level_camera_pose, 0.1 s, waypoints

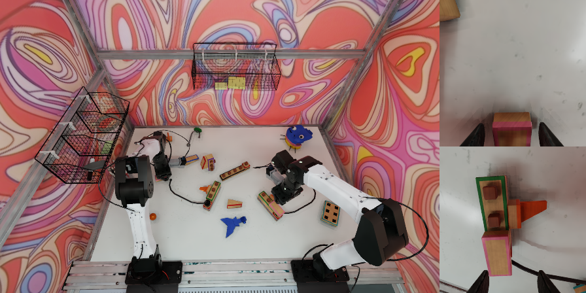R 252 781 360, -3 100 4, 86 1 51, 46. L -265 874 525, -1 100 0, 32 0 -95, 52. Camera 891, 0 78 63, 100 0 0
R563695340497600504586501551046 L434718381499600500532500405052

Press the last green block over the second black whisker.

R563695340497600504586500551046 L433719381499600499533500406052
